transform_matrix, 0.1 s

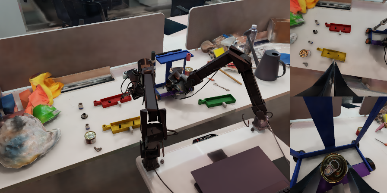R 430 -46 71, 84 -21 -50, -23 -97 1, 53. L 245 277 207, 59 9 -80, 17 -99 1, 0. Camera -663 619 930, 73 -32 -60, -40 -92 0
right matrix: 0.490 -0.233 0.840 0.430 -0.106 -0.972 -0.208 -0.046 0.865 0.013 -0.501 0.071; gripper: 0.053
left matrix: 0.789 0.169 0.591 0.245 0.142 -0.986 0.093 0.277 0.598 0.010 -0.801 0.207; gripper: 0.000

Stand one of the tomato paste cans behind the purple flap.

right matrix: 0.484 -0.235 0.843 0.431 -0.111 -0.972 -0.207 -0.045 0.868 0.006 -0.497 0.073; gripper: 0.037
left matrix: 0.802 0.156 0.577 0.236 0.131 -0.988 0.085 0.308 0.583 0.008 -0.812 0.211
